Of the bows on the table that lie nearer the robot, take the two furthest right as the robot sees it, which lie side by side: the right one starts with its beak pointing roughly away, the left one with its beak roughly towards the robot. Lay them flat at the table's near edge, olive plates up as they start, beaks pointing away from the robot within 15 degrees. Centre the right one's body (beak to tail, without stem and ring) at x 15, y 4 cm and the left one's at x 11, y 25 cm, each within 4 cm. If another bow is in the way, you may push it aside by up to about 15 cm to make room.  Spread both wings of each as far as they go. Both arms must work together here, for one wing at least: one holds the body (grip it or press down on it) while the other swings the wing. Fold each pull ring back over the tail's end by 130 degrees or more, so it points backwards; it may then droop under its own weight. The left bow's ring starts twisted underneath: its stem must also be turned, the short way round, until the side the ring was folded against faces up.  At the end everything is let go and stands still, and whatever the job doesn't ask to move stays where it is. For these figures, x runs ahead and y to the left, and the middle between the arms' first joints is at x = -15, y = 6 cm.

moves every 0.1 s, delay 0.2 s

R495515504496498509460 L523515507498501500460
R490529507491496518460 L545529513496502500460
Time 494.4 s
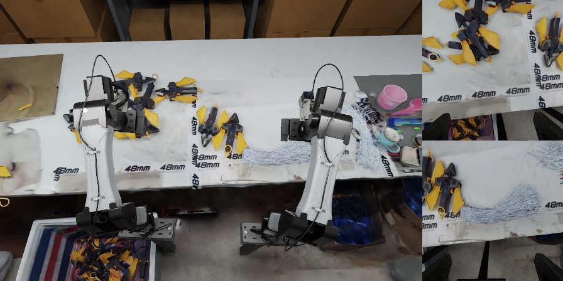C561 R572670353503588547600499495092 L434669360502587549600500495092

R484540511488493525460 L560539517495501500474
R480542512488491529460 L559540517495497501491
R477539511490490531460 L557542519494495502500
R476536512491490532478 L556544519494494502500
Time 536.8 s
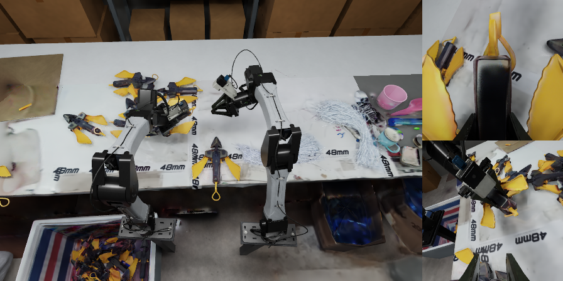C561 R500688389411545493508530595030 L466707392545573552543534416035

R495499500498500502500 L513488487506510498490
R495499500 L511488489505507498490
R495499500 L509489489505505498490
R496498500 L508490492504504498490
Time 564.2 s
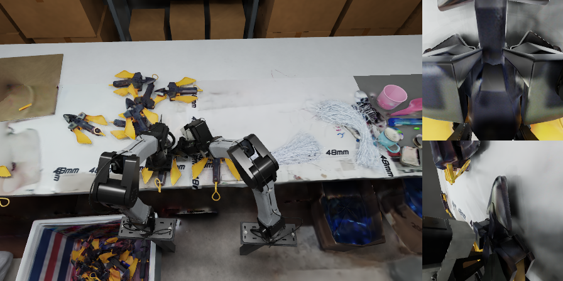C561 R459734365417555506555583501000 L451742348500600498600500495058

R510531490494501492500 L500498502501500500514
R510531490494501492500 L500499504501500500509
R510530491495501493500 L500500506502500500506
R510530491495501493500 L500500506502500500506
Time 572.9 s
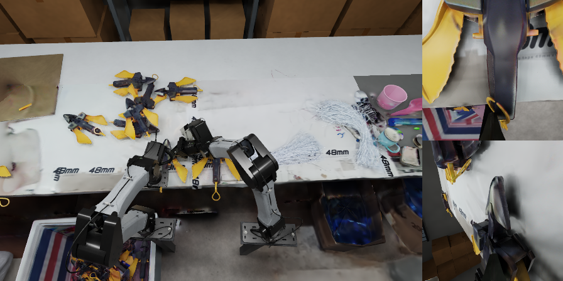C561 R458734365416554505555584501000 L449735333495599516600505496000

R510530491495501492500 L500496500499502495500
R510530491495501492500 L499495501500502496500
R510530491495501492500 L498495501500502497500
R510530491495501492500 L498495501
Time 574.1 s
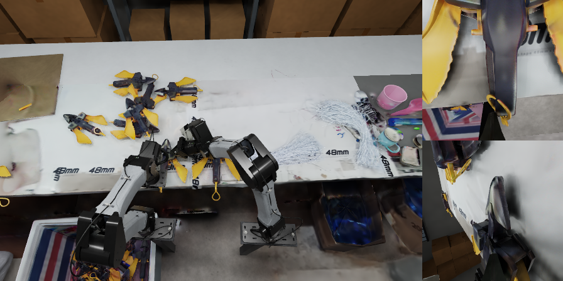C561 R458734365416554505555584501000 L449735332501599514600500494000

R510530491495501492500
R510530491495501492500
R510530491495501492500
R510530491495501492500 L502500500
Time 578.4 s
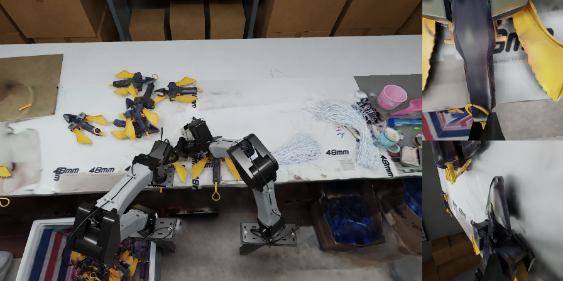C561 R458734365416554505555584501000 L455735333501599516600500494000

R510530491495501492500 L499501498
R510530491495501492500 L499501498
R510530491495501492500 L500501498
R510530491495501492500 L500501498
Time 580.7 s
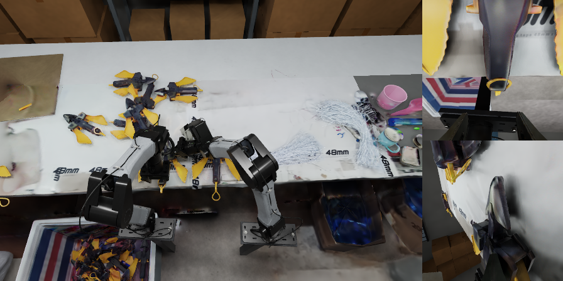C561 R458734365416554505555584501000 L451728330496598480600504501054

R510530491495501492500 L506490514504500496500
R510530491495501492500 L505493510504500496500
R510530491495501492500 L503497505
R510530491495501492500 L501498503
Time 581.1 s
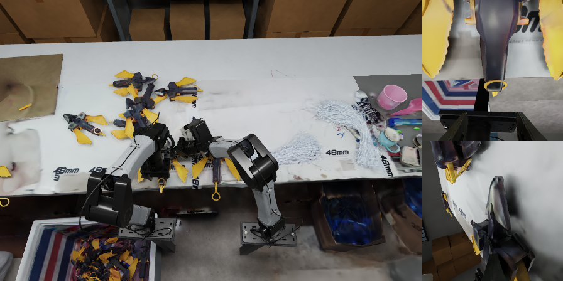C561 R458734365416554505555584501000 L452726332498598482600502501054

R510530491495501492500 L501498503
R510530491495501492500 L500499502
R510530491495501492500
R510530491495501492500
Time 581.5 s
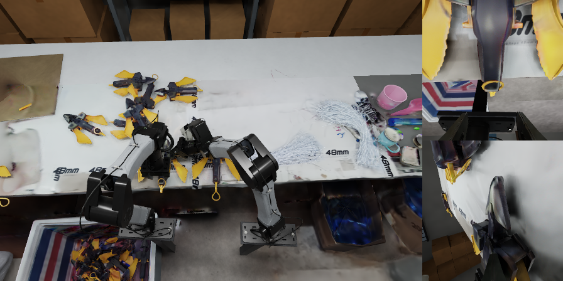C561 R458734365416554505555584501000 L452725333500599483600500501054

R510530491495501492500 L502507504500500506495
R510530491495501492500 L505515508500501511495
R510530491495501492500 L503521505499500511500
R510530491495501492500 L497521499499499509500
R510530491495501492500 L493517493499498507500
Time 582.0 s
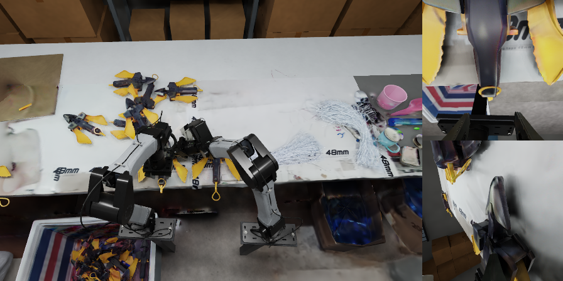C561 R458734365416554505555584501000 L454728335497599483600503499050

R510530491495501492500 L493515488497499506500
R510530491495501492500 L494511489497500505500
R510530491495501492500 L495513490497500504500
R510530491495501492500 L495516489497500504500
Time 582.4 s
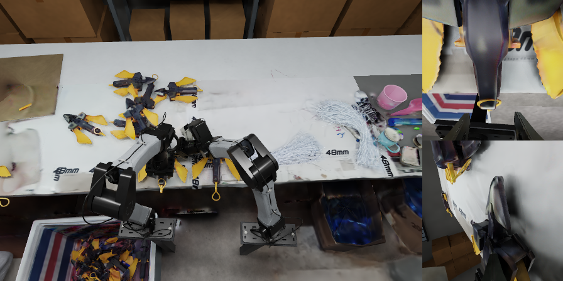C561 R458734365416554505555584501000 L454730336495599485600506501050

R510530491495501492500 L494518488496500504500
R510530491495501492500 L494518487496500504500
R510530491495501492500 L494515488496500505500
R510530491495501492500 L494514488496500505500
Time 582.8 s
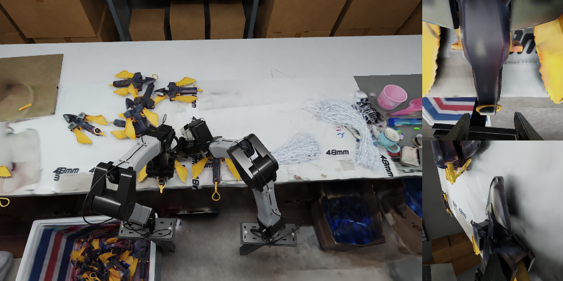C561 R458734365416554505555584501000 L454733336495599486600505501050

R510530491495501492500 L494515489496500504500
R510530491495501492500 L494516488496500504500
R510530491495501492500 L494514488496500504500
R510530491495501492500 L495511488496500504500
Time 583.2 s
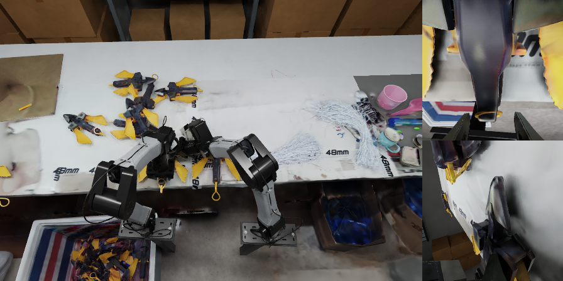C561 R458734365416554505555584501000 L454735336495599486600506501050

R510530491495501492500 L495510488496500504500
R510530491495501492500 L495510489496500504500
R510530491495501492500 L495509489496500504500
R510530491495501492500 L495509489496500504500
R510530491495501492500 L495507492497500504500
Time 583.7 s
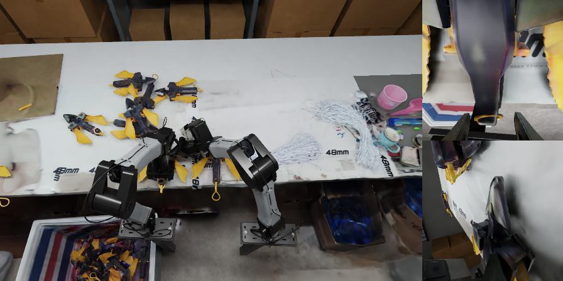C561 R458734365416554505555584501000 L454736335494599485600506501050

R510530491495501492500 L497504495
R510530491495501492500 L499502498
R510530491495501492500
R510530491495501492500
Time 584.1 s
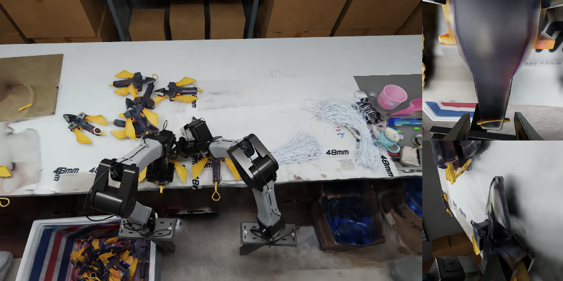C561 R458734365416554505555584501000 L452738333491598482600509501050

R510530491495501492500 L500500500500500500495
R510530491495501492500 L500500500500500500495
R510530491495501492500 L501500500500500500495
R510530491495501492500 L501500500500500499495
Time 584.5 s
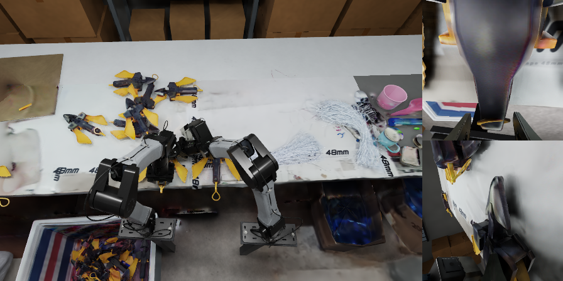C561 R458734365416554505555584501000 L452738333490598483600510501046

R510530491495501492500 L500500500500500499495
R510530491495501492500 L500500500500500499495
R510530491495501492500 L500500500500500499495
R510530491495501492500 L500500500500500499495
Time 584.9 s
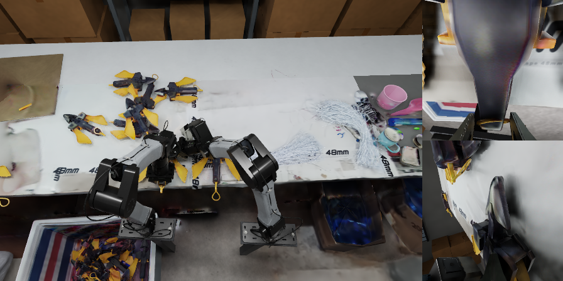C561 R458734365416554505555584501000 L452738333490598483600510501039

R510530491495501492500 L500500500500500499495
R510530491495501492500 L501500500500500500495
R510530491495501492500 L500500499500501500495
R510530491495501492500 L500500500500500500495
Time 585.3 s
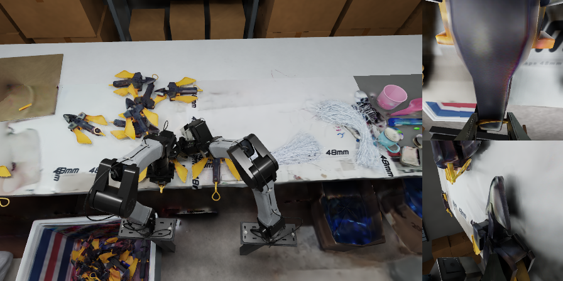C561 R458734365416554505555584501000 L452738333491598483600510501033

R510530491495501492500 L500500500500500500495
R510530491495501492500 L500500500500500500509
R510530491495501492500
R510530491495501492500
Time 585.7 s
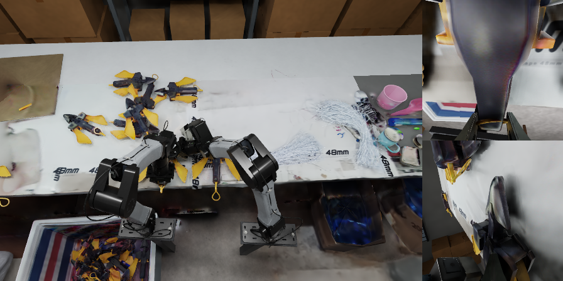C561 R458734365416554505555584501000 L452738333491598483600510501033

R510530491495501492500
R510530491495501492500
R510530491495501492500
R510530491495501492500
R510530491495501492500
R510530491495501492500 L500497499508501500500
R510530491495501492500 L501495498516502500500
R510530491495501492500 L500492497522502501500
R510530491495501492500 L500490496522502502500
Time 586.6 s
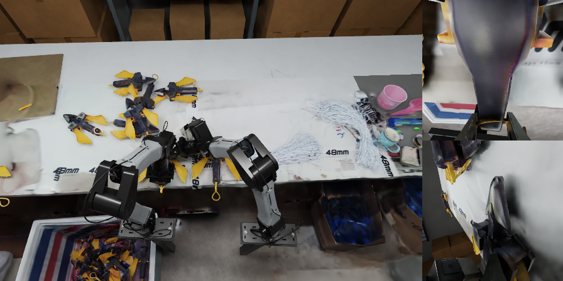C561 R458734365416554505555584501000 L452738333491599487600509501033

R510530491495501492500 L500490495522501502500
R510530491495501492500 L499491494522500502500
R510530491495501492500 L498492493521499502500
R510530491495501492500 L497493492519498502500
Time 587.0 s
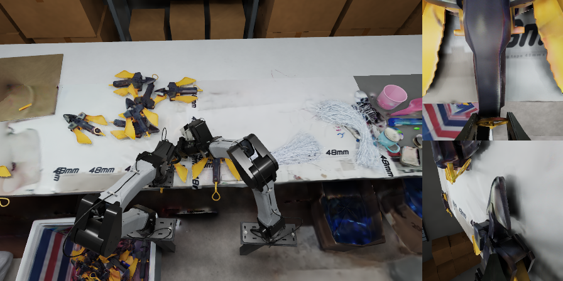C561 R458734365416554505555584501000 L453735332492599515600508498033

R510530492495501492500 L497495491514498502500
R510530491495501492500 L496496492511497502500
R510530492495501492500 L496497494507496502500
R510530492495501492500 L494498496503496496500
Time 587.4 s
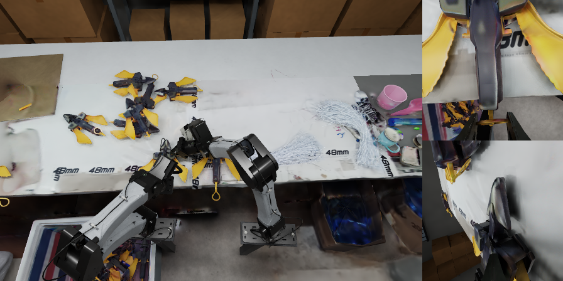C561 R458734365416555505555584501000 L454733330494593536600508497033

R510530492495501492500 L492499497501496490500
R510530492495501492500 L492500496500498486500
R510530492495501492500 L493500496500500485500
R510530492495501492500 L495500497499502491500
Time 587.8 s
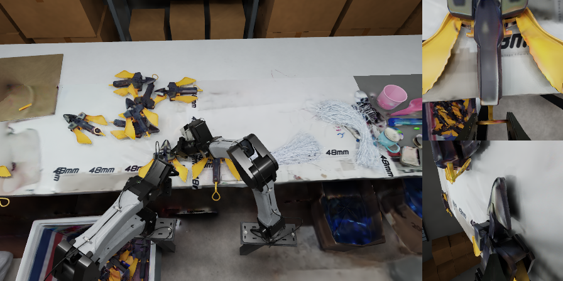C561 R458734365416554505555584501000 L453732329500591541600500500033

R510530492495501492500 L498500497499503496500
R510530492495501492500 L500500497
R510530492495501492500 L501500497
R510530492495501492500 L500500497
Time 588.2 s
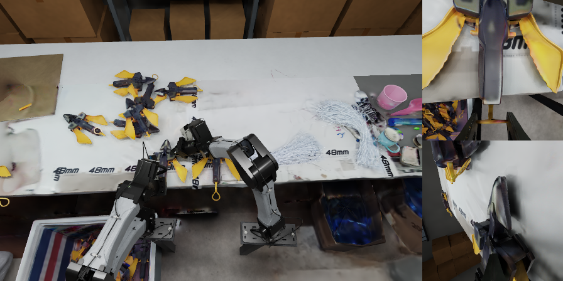C561 R458734365416554505555584501000 L452732329509591541599489501033

R510530492495501492500 L500500497
R510530492495501492500 L500500498
R510530492495501492500
R510530492495501492500
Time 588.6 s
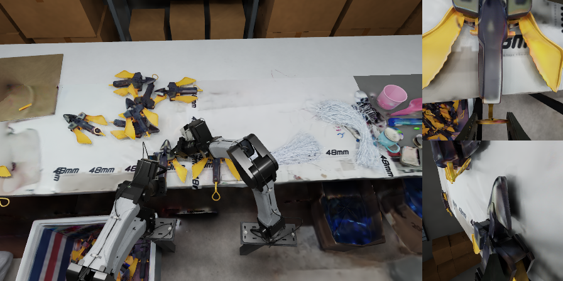C561 R458734365416554505555584501000 L452732329509591541599490500033

R510530492495502492500
R510530492495502492500 L501500499500500500540
R510530492495502492500 L501500500500499500540
R511530492495502492500 L501499502501499500520
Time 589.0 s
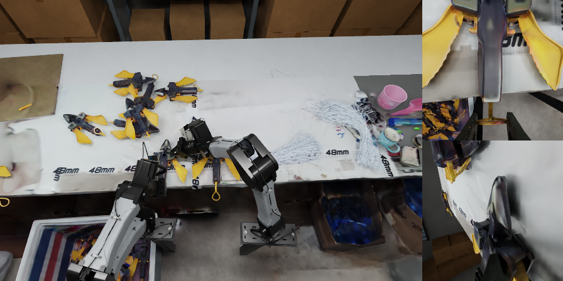C561 R458734365416554505554584501000 L451732328509591540599490500043

R511530492495502492500 L500499503
R511531492495502492500 L500499502
R511531492495502492500 L500499502
R511531492495502492500 L500499502
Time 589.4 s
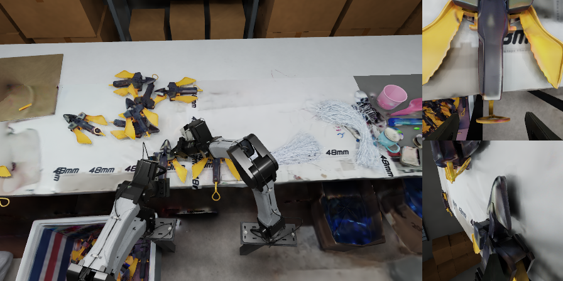C561 R458734365416554505554584501000 L451732328509592539599490500074

R511531492495502492500 L502498508493500505500
R511531492495502492500 L503498513485501511500
R511531492495502492500 L501495520480501510500
R511531492495502492500 L499490528482499506500
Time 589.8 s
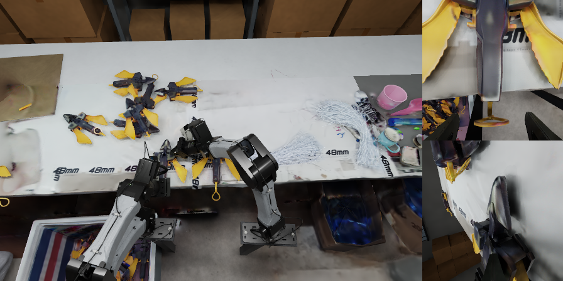C561 R458734365416554505554584501000 L452734328507594533600492500074

R511531492495502492500 L498490526482499502500
R511531492495502492500 L498492521481501500500
R511531491495502492500 L500492515489502498500
R511531492495502492500 L502493512496502497500
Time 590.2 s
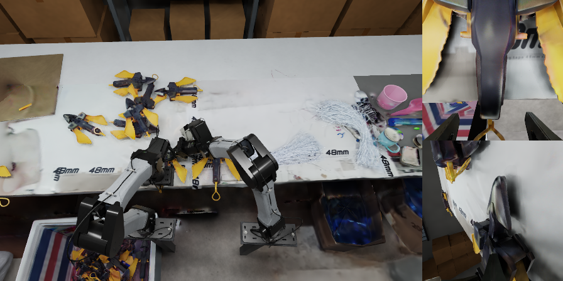C561 R458734365416554505554584501000 L452734333498600509600501502074

R511531491495502492500 L502492507
R511531492495502492500 L501493507
R511531492495502492500 L501493507
R511531492495502492500 L500494507
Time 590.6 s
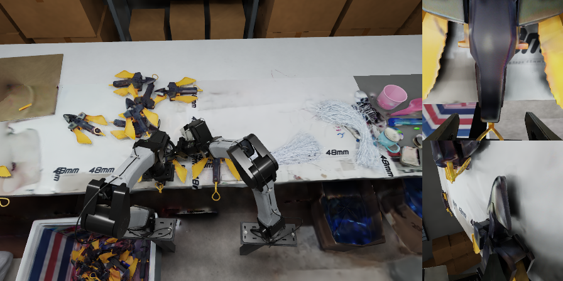C561 R458734365416554505554584501000 L452734335499600498600501501074

R511531492495502492500 L500495505
R511531492495502492500 L500497502
R511531491495502492500
R511531492495502492500
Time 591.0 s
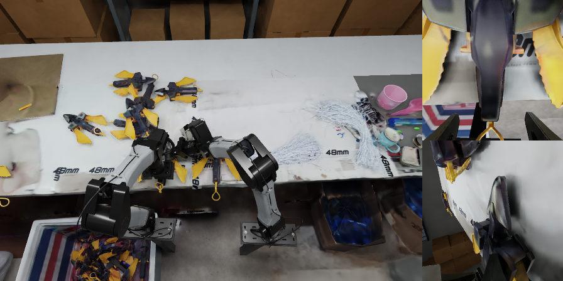C561 R458734365416554505554584501000 L452732337500600499600500500074

R511531492495502492500
R511531492495502492500
R511531492495502492500 L500500500500500501460
R511531492495502492500 L500500500500500501460
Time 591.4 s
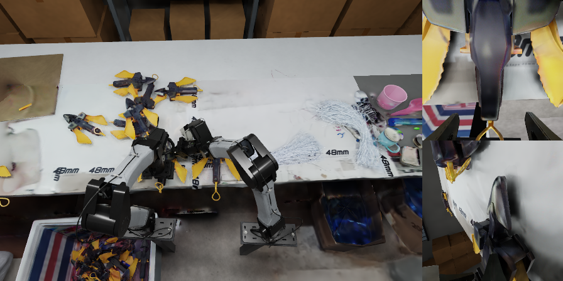C561 R458734365416554505554584501000 L452732337500600499600500500074

R511531492495502492500 L500500500500500501472
R511531492495502492500 L500500500501500500489
R511531492495502492500 L500500500501500500495
R511531491495502492500
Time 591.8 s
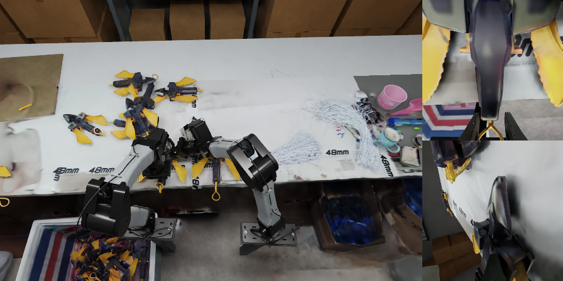C561 R458734365416554505554584501000 L452732337500600499600500500027

R511531492495502492500
R511531492494502492500
R511531492495502492500 L499500496500501500500
R511531491495502492500 L498499493500503500500
R511531491495502492500 L498499486
R511531491494502492500 L499500480
R511531492494502492500 L499501472
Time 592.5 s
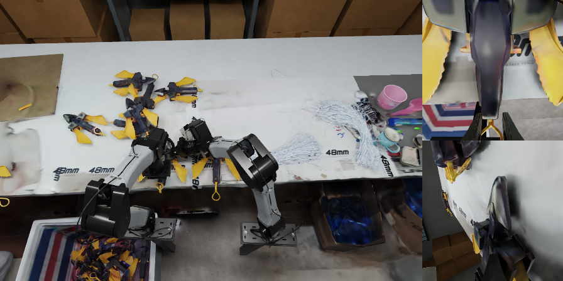C561 R458734365416554505554584501000 L452731336501600500600499499024

R511531492495502492500 L499502468
R511531492495502492500 L500503466
R511531492494502492500 L500505465
R511531492495502492500 L499511467
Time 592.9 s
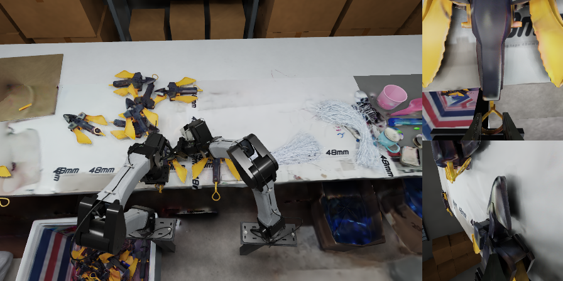C561 R458734365416554505554584501000 L452729330501600501600499498024

R511531492495502492500 L499515469
R511531492494502492500 L498520473497499501500
R511531492495502492500 L498523476497499501500
R511531492495502492500 L498525482496499501500
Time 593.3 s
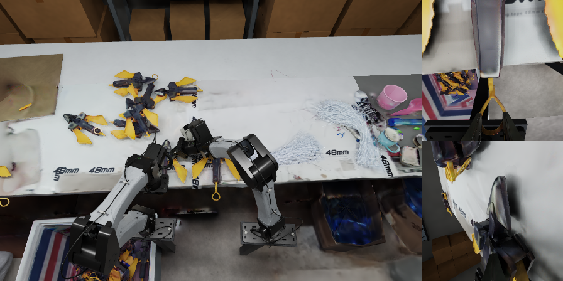C561 R458734365416554505554584501000 L452730321501600502600499497024

R511531492495502492500 L498525488497499501500
R511531492495502492500 L499519492
R511531492495502492500 L498515491497499501500
R511531492495502492500 L499502493
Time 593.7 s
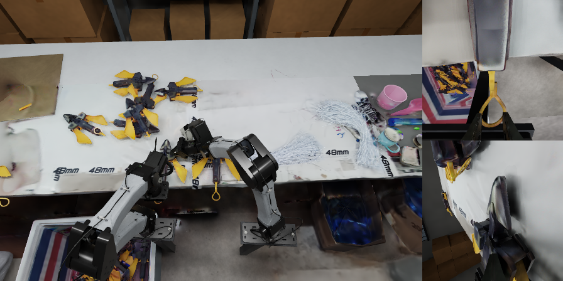C561 R458734365416554505554584501000 L451736317501600501600499498024

R511531492495502492500 L499492493
R511531492494502492500 L499476498
R511531492495502492500 L501460508
R511531492495502492500 L503457519504500499500
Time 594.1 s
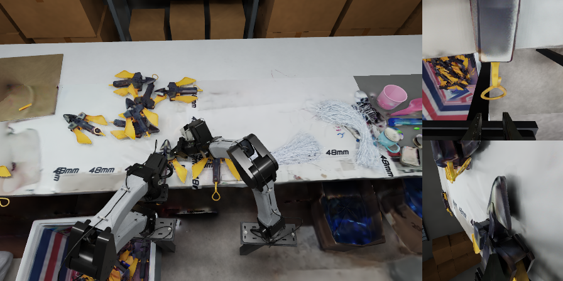C561 R458734365416554505554584501000 L450736314500600497600500498024

R511531492494502492500 L502460523503501499500
R511531492494502492500 L500476517
R511531492495502492500 L499491509
R511531492495502492500 L499499501
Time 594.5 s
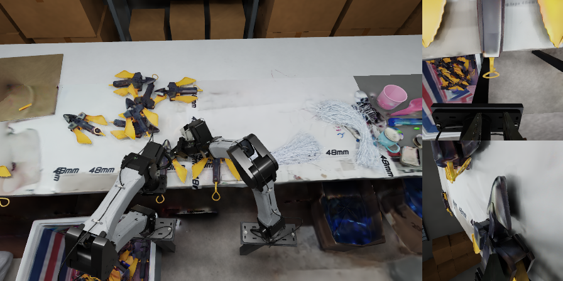C561 R458734365416554505554584501000 L452722319501600501600499499024

R511531492495502492500
R511531492495502492500
R511531492495502492500
R511531492494502492500
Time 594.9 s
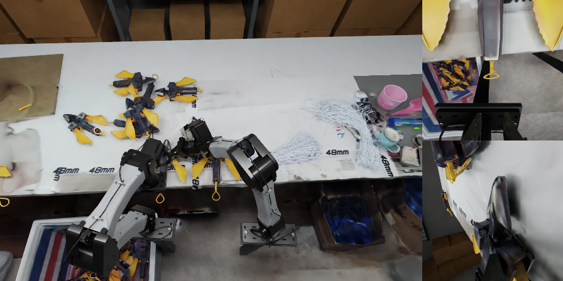C561 R458734365416554505554584501000 L451721320501600500600499498024

R511531492494502491500
R511531492495502492500
R510530492495502492500
R511531492495502492500
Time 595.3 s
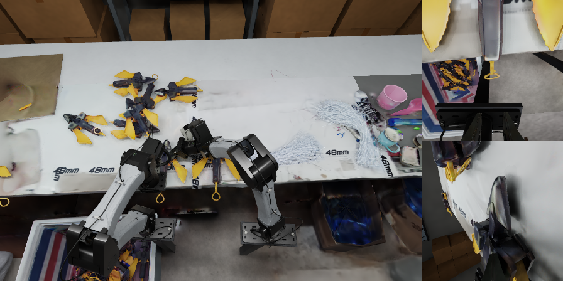C561 R458734365416554505554584501000 L451720320501600500600499497024

R510521493495502492500 L488492506500500500540
R509510495495502492500 L476485511500500500540
R508505497495502492500 L476485513501502500525
R511494498497502493500 L474484513501505500507
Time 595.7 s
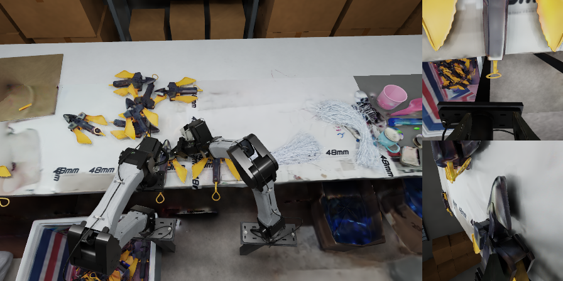C561 R458734365416555504555584500000 L449719321501600500600499501054

R513483501499501495500 L471483512500506500500
R513479503501501497500 L475485512500506500500
R513466506504500500500 L476485512501507500500
R517453509505501502500 L475485511500506501500
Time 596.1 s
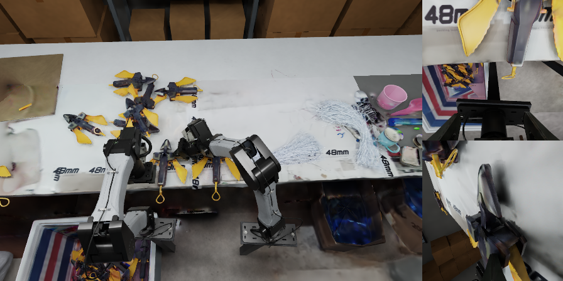C561 R461734362421561500561579493000 L439713326501600499600499503070

R518443513507501504500 L473484512500505501500
R514434515510500506500 L474485511500505501500
R511431514510499507500 L474485511500505500500
R511430512509498507500 L474485511500505500500
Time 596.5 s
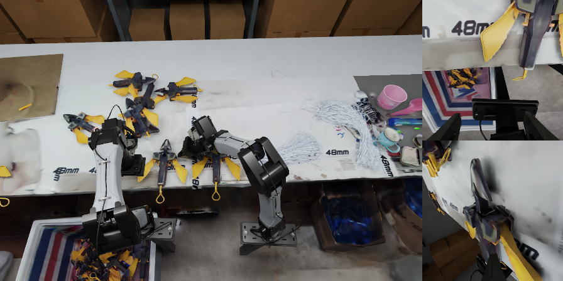C561 R469729360424566498565575489000 L431708331501600499600499502070

R506440511509498507500 L481490508500505500500
R512445512509497501500 L491496504500504501500
R521448512507497492500 L498500500499503501500
R517453515509497495500
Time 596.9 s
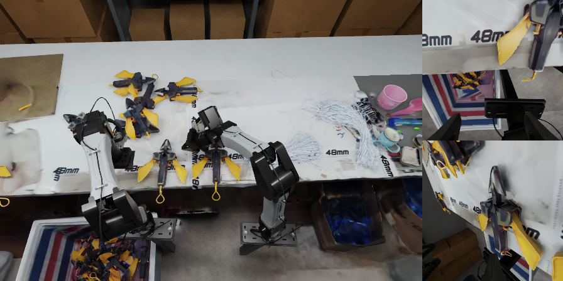C561 R473717362425567499566574489000 L423703334501600500600499500070

R518455522514497495500
R523464517511498491500
R524467518510498490500
R515473519511498494500
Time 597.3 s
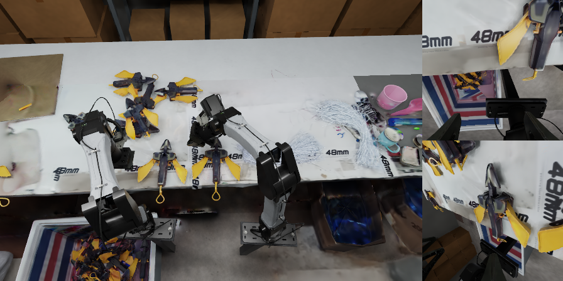C561 R480708362434575495575565489000 L423703334501600500600499498070

R513481518509498495540
R514486514506499494540
R515486514506499494540
R513484514506499496531
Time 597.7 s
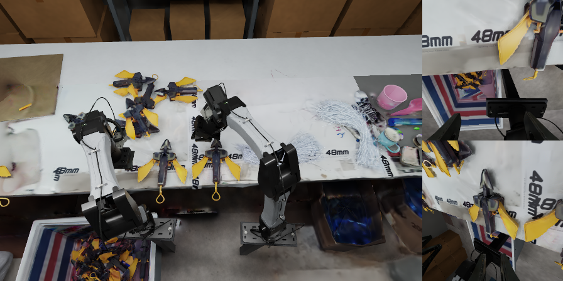C561 R486702364441581497581558492028 L422703334501600499600499498070

R511484513506499497521
R510486512506500497507
R509486511505500497500
R509486511505500497500
